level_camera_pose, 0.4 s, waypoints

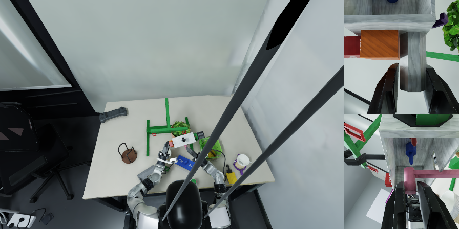R 78 823 403, -73 -24 64, 10 89 44, 14. L -32 841 451, 31 -44 84, 9 90 43, 24. Camera 1023, -1 78 62, 100 1 0
R519706351427476564510589544014 L492710363531456584509590543024

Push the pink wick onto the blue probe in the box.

R519706352427476564509590543000 L492710363531456584509590543000
